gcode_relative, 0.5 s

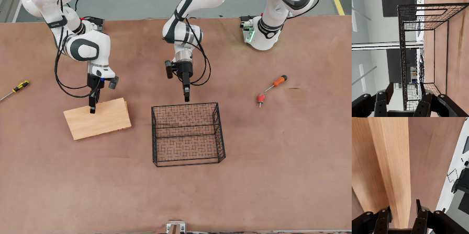R 457 -374 107, 72 -24 -65, 69 15 71, 44. L 424 71 149, 100 4 -5, -5 4 -100, 54. Camera 858 30 1040, -36 -1 -93, 1 100 -2

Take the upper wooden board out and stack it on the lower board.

T1 G91 G1 X-20.6 Y-5.9 Z-32.0 A-0.1 B0.1 C-0.1 S62.0
T2 G91 G1 X-20.3 Y66.6 Z-9.6 A9.3 B10.2 C15.9 S55.8
